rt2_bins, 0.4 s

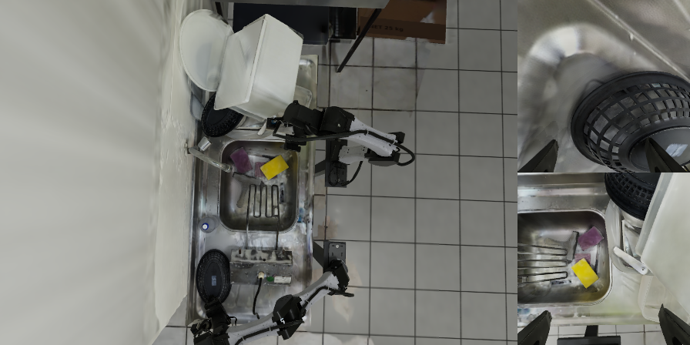R 267 -280 442, 49 -2 -87, -3 -100 1, 92. L 505 395 165, 27 -30 -91, 43 -81 39, 75. Camera 345 -62 1480, 0 -8 -100, -100 -4 0

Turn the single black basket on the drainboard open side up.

0 128 128 128 128 128 128 0 130 106 152 162 130 109 5
